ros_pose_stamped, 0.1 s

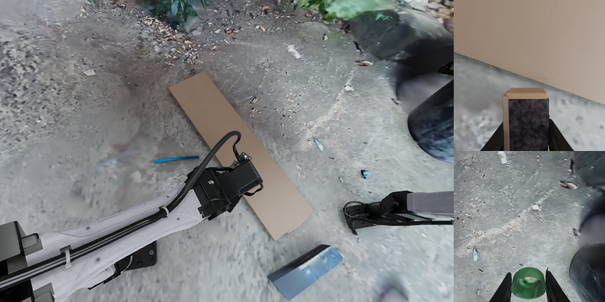R 328 -500 312, 53 3 -84, 15 -99 6, 33. L 143 82 66, 20 -22 -96, -70 -72 2, 39. Camera 60 134 632, 33 -12 -93, -15 -99 8
right_pose: {position: {x: 0.3276, y: -0.5003, z: 0.3117}, orientation: {x: 0.957, y: 0.079, z: 0.279, w: 0.008}}
right_gripper: {position: 0.0332}
left_pose: {position: {x: 0.1432, y: 0.0819, z: 0.0663}, orientation: {x: 0.917, y: -0.370, z: 0.134, w: 0.065}}
left_gripper: {position: 0.0386}

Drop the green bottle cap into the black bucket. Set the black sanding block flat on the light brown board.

right_pose: {position: {x: 0.3261, y: -0.5301, z: 0.3528}, orientation: {x: 0.940, y: 0.080, z: 0.331, w: 0.018}}
right_gripper: {position: 0.0273}
left_pose: {position: {x: 0.1419, y: 0.0537, z: 0.0768}, orientation: {x: 0.920, y: -0.354, z: 0.154, w: 0.061}}
left_gripper: {position: 0.0329}
